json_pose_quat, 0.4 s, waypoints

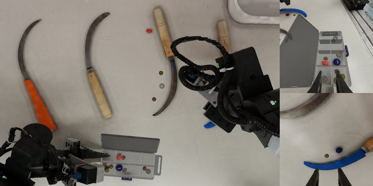R 298 -203 65, 9 1 -100, 81 -59 7, 30. L 156 63 33, -6 -88 -47, -100 8 -3, 24. Camera 277 0 676, 7 -3 -100, 0 -100 4
{"right": {"position": [0.298, -0.203, 0.065], "rotation": [0.018, 0.890, 0.453, 0.042], "gripper": 0.030}, "left": {"position": [0.156, 0.063, 0.033], "rotation": [0.371, 0.576, -0.635, 0.357], "gripper": 0.024}}

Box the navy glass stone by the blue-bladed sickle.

{"right": {"position": [0.326, -0.217, 0.036], "rotation": [-0.003, 0.796, 0.605, -0.006], "gripper": 0.031}, "left": {"position": [0.155, 0.064, 0.031], "rotation": [0.369, 0.581, -0.634, 0.352]}}
